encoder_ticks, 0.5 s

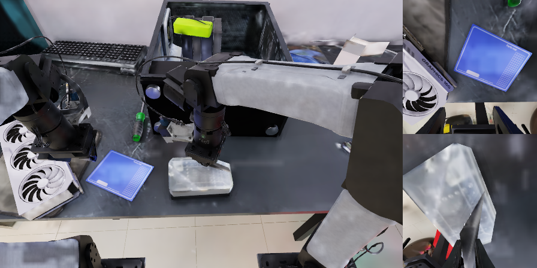R joints 43 99 77 -68 0 -24, 228 -16 106, 2 1 -100, 92 -39 1, 17. L joints 12 75 60 -68 2 12, 228 274 128, 12 0 -99, 0 -100 0, 57. Camera -67 10 564, 63 -3 -77, -3 -100 1
2543,3169,2930,1274,2051,1776,17,2184,2902,2730,1272,2065,2185,57

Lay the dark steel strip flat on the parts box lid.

2573,3219,2921,1314,2046,1790,0,2184,2902,2730,1272,2065,2185,57
